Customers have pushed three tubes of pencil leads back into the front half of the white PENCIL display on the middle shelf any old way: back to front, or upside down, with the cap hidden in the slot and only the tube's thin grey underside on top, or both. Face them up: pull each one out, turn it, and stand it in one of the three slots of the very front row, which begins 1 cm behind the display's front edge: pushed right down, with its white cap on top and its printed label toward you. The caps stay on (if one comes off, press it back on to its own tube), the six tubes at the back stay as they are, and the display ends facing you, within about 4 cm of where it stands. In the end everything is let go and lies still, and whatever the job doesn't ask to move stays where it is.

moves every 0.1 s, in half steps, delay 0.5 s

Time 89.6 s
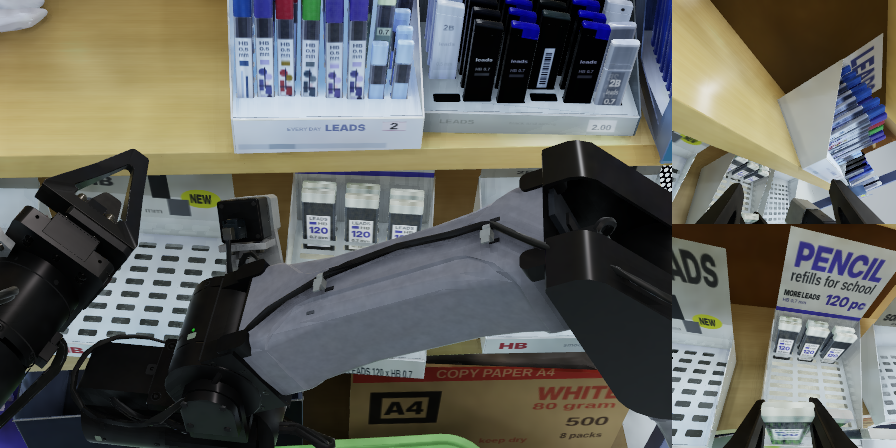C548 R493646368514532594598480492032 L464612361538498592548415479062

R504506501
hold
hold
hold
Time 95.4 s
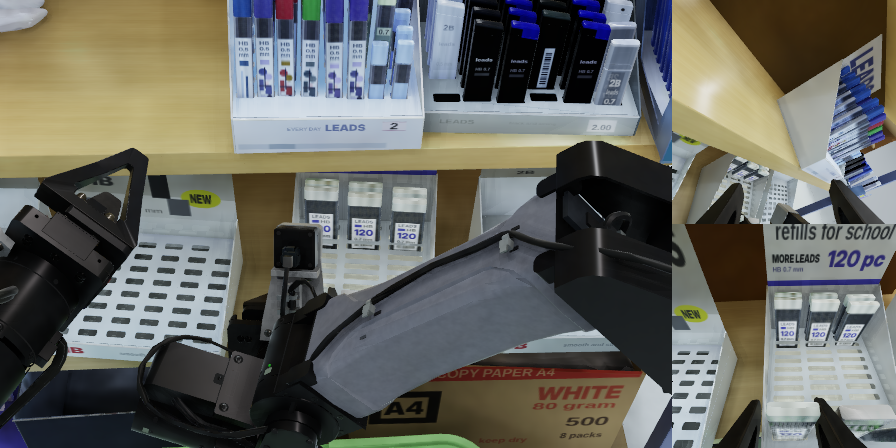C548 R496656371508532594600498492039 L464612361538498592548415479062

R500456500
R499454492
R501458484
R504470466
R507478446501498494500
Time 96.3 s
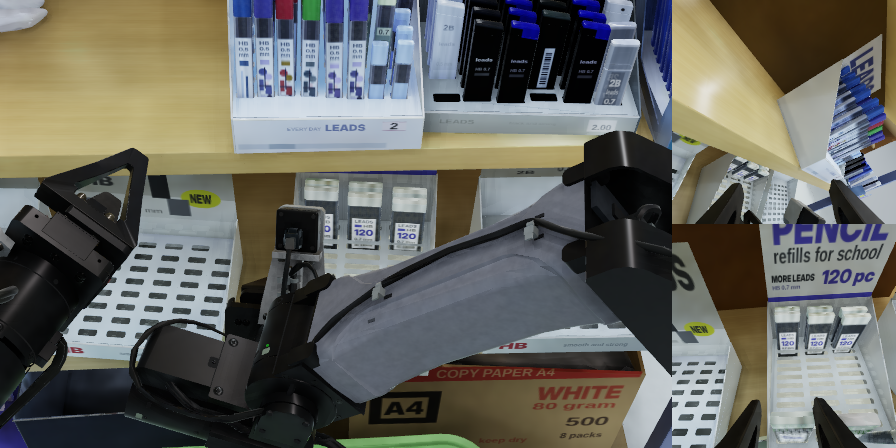C548 R496651370508532594600502491039 L464612361538498592548415479062

R589524481497498491492
R581532488497498491492
R562532496497498493492
R541528499498498498492
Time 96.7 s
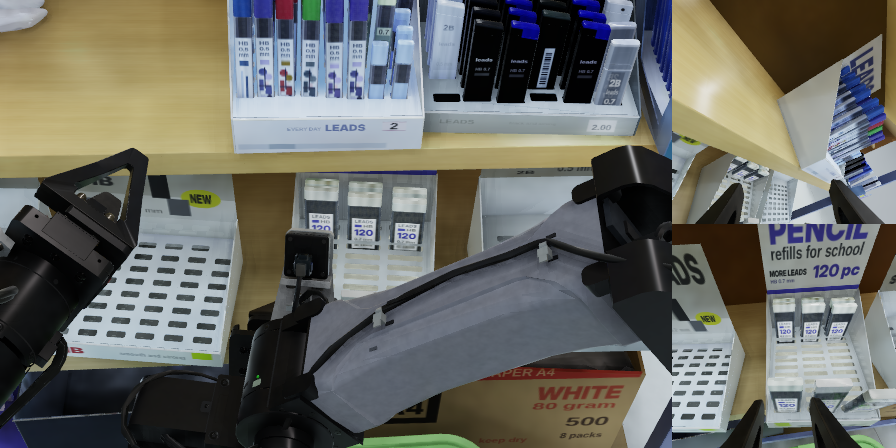C548 R498650362506533594600503493034 L464612361538498592548415479062

R520520501498498498492
R510514500499498496495
R502508500497498493500
R504508499497498491500
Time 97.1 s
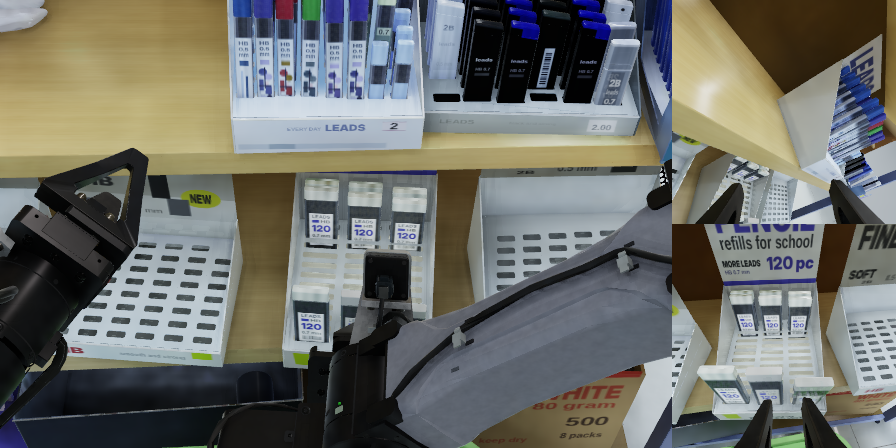C548 R513653360507533594600500492022 L464612361538498592548415479062

R506508499497498491500
R506508499497498491500
R506508499497498491500
R504506499497498493500
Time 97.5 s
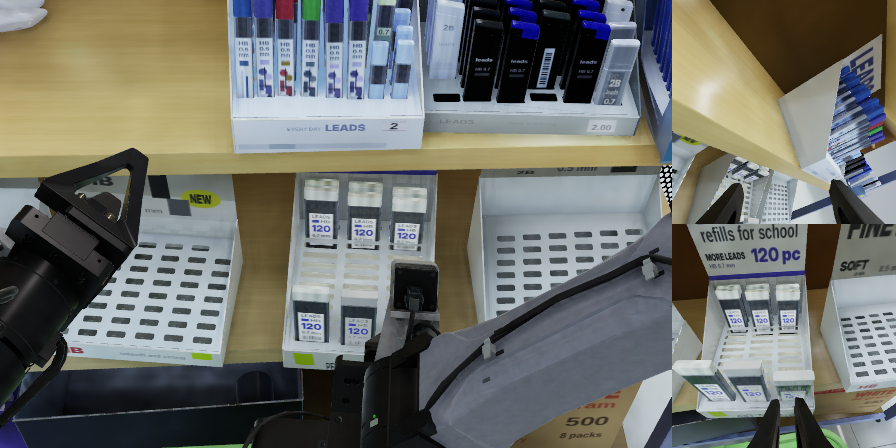C548 R516655360506533594600503493013 L464612361538498592548415479062

R504504499
hold
hold
hold
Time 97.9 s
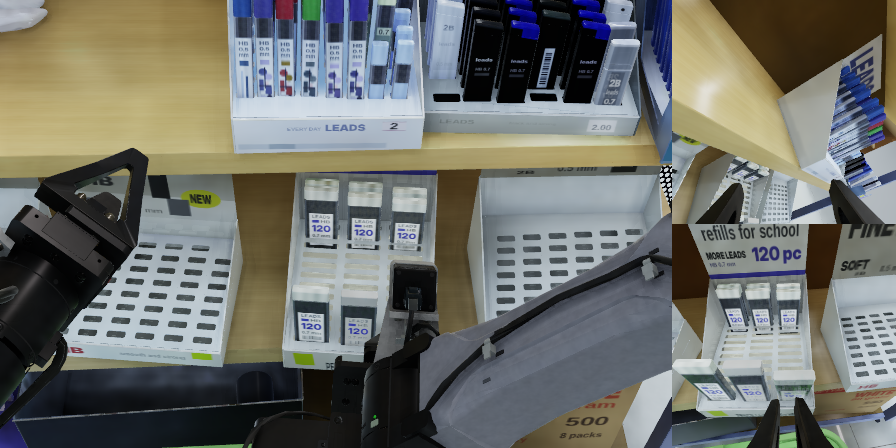C548 R516655360506534594600502493013 L464612361538498592548415479062

hold
hold
hold
hold
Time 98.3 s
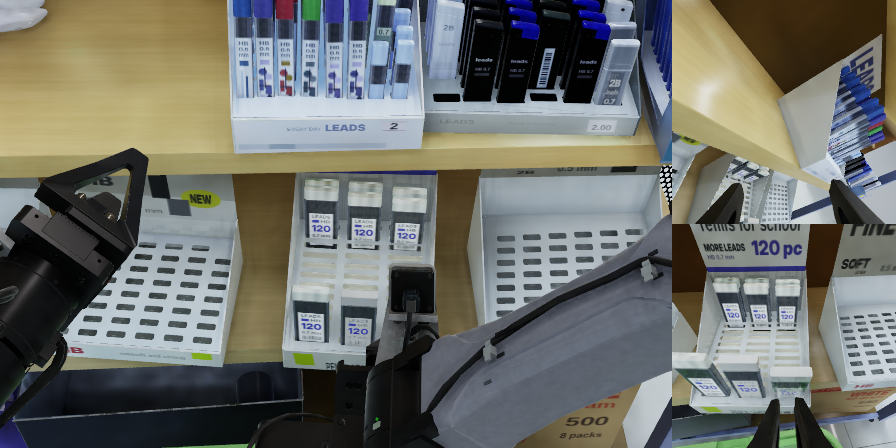C548 R516656360506534594600499494013 L464612361538498592548415479062

R502500513
R504500523
R503500527
R496498524
R491500517
R491500515
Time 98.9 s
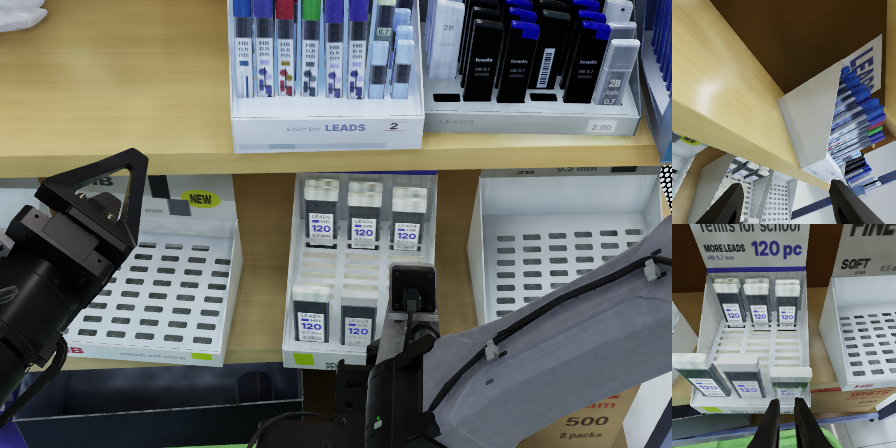C548 R517656360506535594600499494013 L464612361538498592548415479062

R493500515
R493498515
R494498511
R493500507
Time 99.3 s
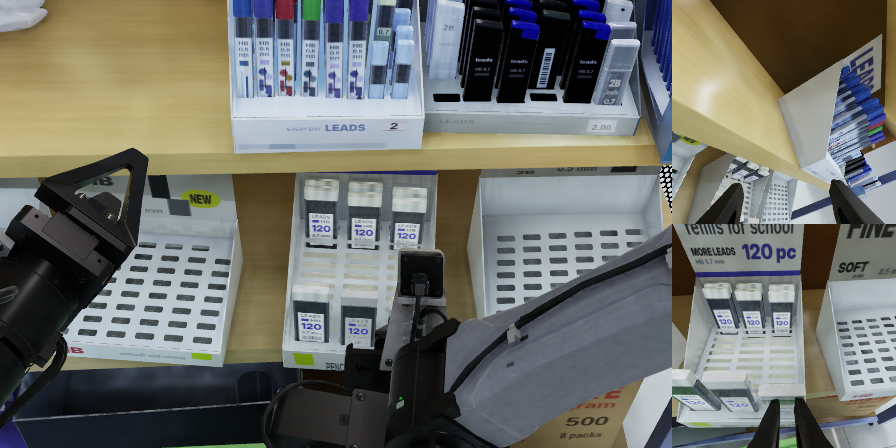C548 R518656363507535594600499493013 L464612361538498592548415479062

R493500503
R495500503
R496500501
hold
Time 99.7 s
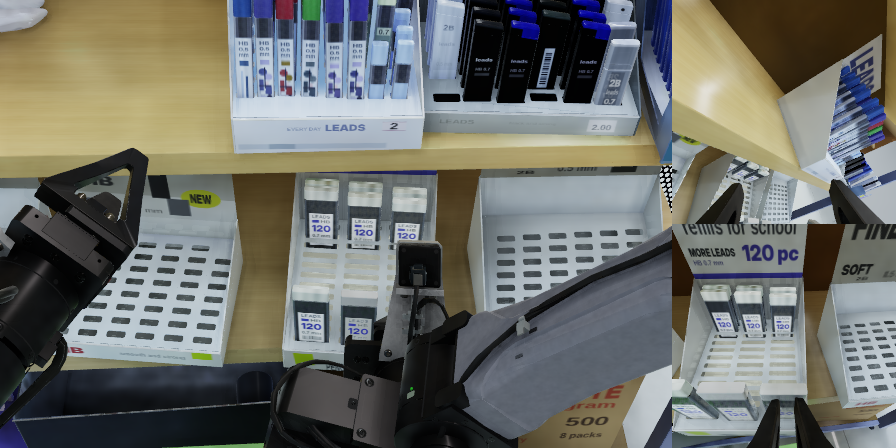C548 R518656365507535594600498493013 L464612361538498592548415479062

hold
hold
R494496487
R491490472
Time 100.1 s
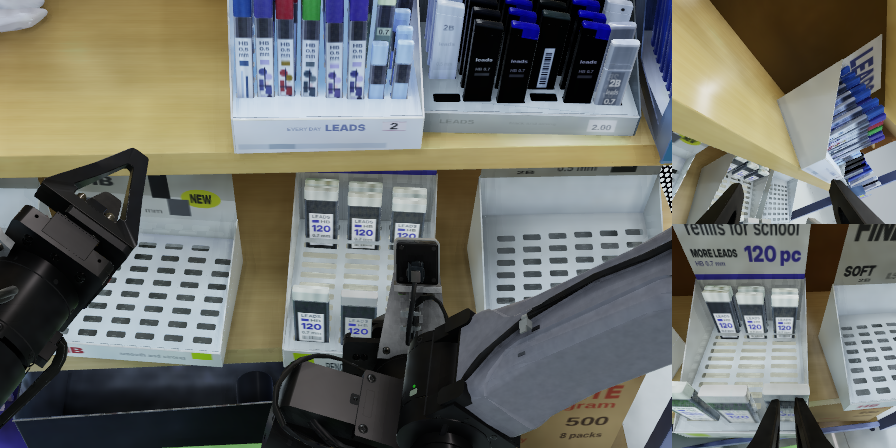C548 R518656366506535594600498494013 L464612361538498592548415479062

R479476454504502501540
R468466438506502499540
R475468443509502495529
R496472455512504490508
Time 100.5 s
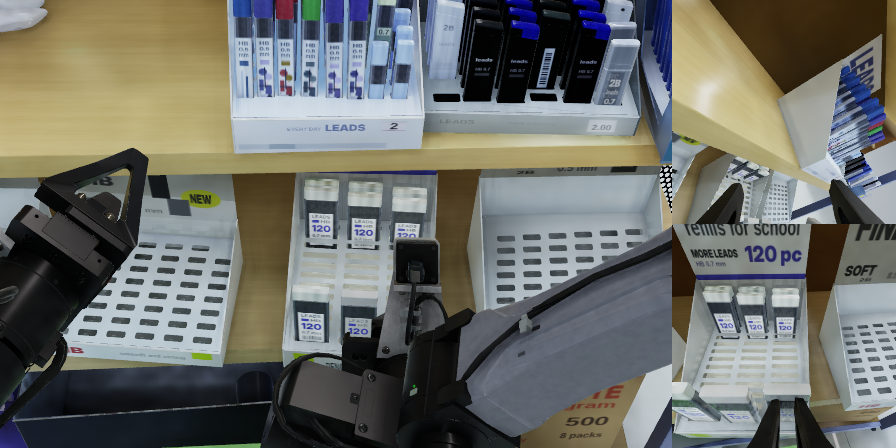C548 R518656366506535594600499494013 L464612361538498592548415479062

R512476476512506488500
R512482488510504490500
R511484496510502490500
R507486497510500491500
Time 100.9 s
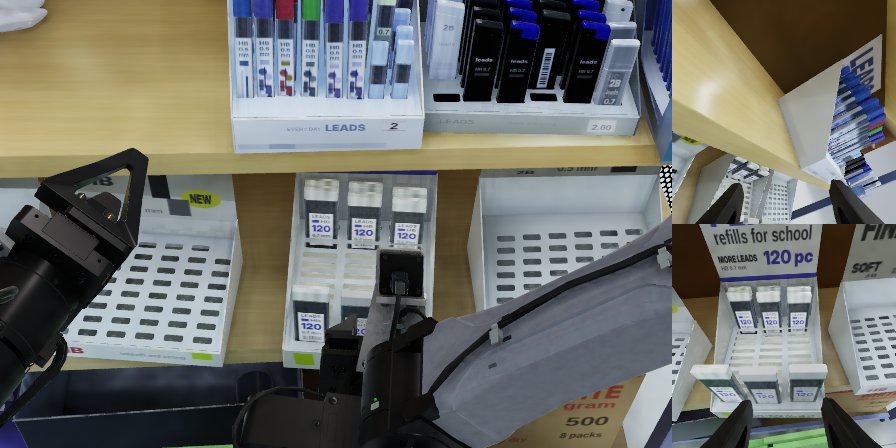C548 R512653359504536593600503495053 L464612361538498592548415479062

R500488498510498491500
R498488498510496491500
R498490498508496491500
R498492498505498493500
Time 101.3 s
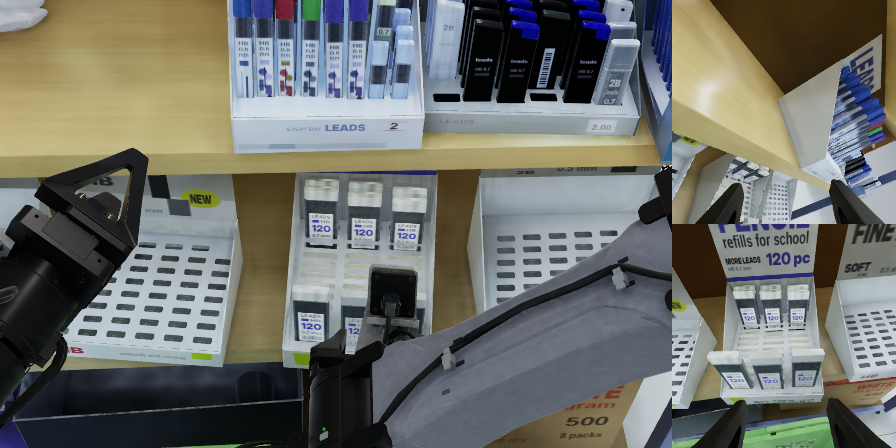C548 R512651355506535594600503492059 L464612361538498592548415479062

R500496498503500494500
hold
hold
hold
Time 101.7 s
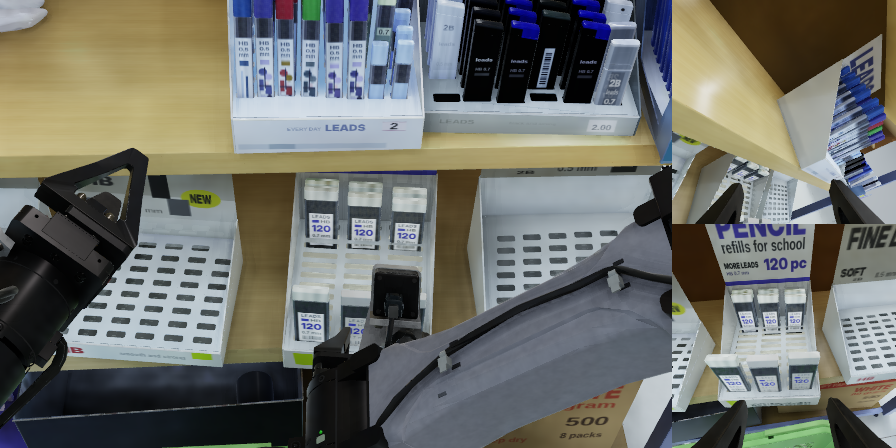C548 R512650355507532594600502492059 L464612361538498592548415479062

hold
hold
hold
hold
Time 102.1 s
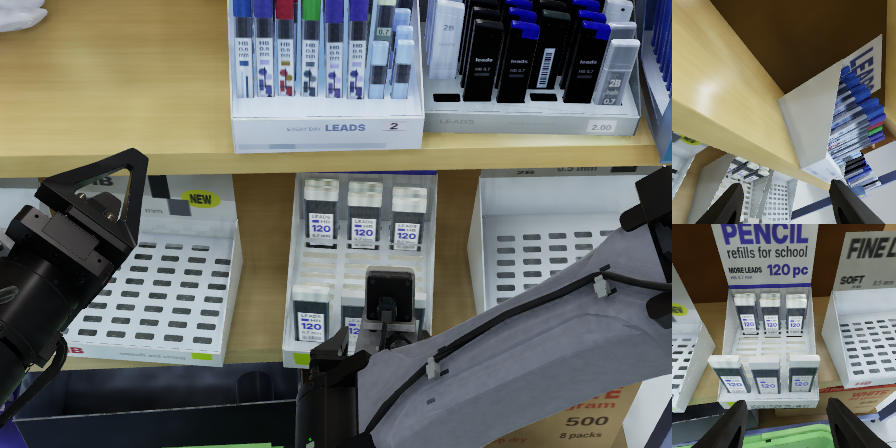C548 R512649355507530595600499493059 L464612361538498592548415479062

hold
hold
hold
hold
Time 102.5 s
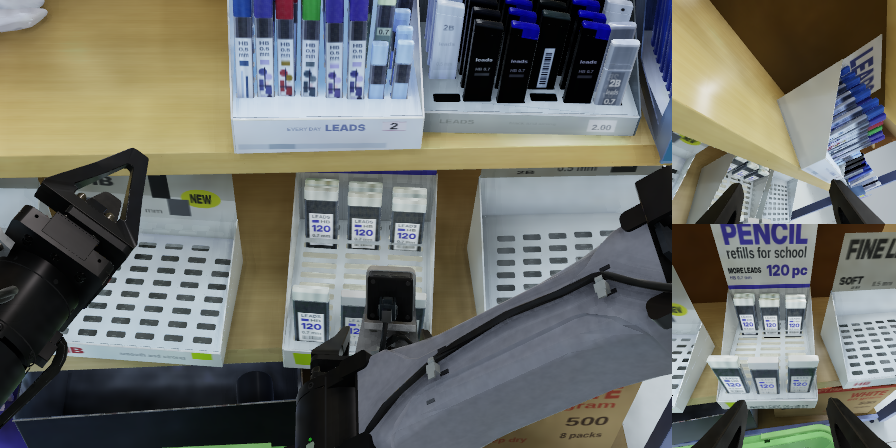C548 R512649355507530595600499493059 L464612361538498592548415479062

hold
hold
hold
hold
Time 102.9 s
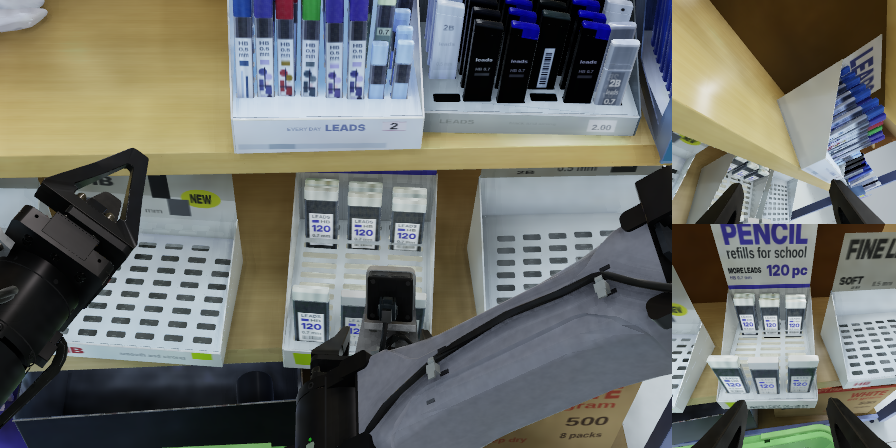C548 R512649355507530595600499493059 L464612361538498592548415479062

done
